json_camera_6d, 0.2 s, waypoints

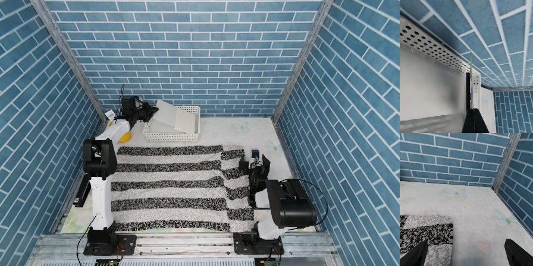R 268 122 899, 15 -63 76, 98 0 -19, 92. L -250 -136 1027, 56 -32 76, 51 -60 -62, 2. Camera 871, 0 -65 -76
{"right": {"position": [0.268, 0.122, 0.899], "rotation": [-0.115, -0.775, -0.622, 0.983, 0.003, -0.185], "gripper": 0.092}, "left": {"position": [-0.250, -0.136, 1.027], "rotation": [-0.655, -0.735, 0.172, 0.507, -0.597, -0.622], "gripper": 0.002}}

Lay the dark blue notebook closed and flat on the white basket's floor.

{"right": {"position": [0.268, 0.122, 0.899], "rotation": [-0.115, -0.775, -0.622, 0.983, 0.003, -0.185], "gripper": 0.092}, "left": {"position": [-0.250, -0.123, 1.048], "rotation": [-0.644, -0.754, 0.128, 0.533, -0.562, -0.633], "gripper": 0.000}}
